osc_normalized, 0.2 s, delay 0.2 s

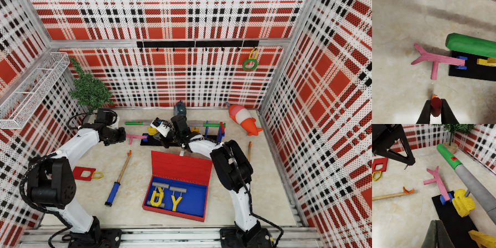R 428 85 135, 33 83 -45, 93 -37 0, 0. L 427 259 127, 49 -12 -86, 9 -98 18, 12. Camera -124 -61 882, 65 -1 -76, -1 -100 0

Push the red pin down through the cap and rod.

[0.000, 0.000, 0.000, 0.000, 0.000, 0.000, 1.00, 0.045, -0.072, 0.089, 0.018, -0.206, -0.078, 0.83]
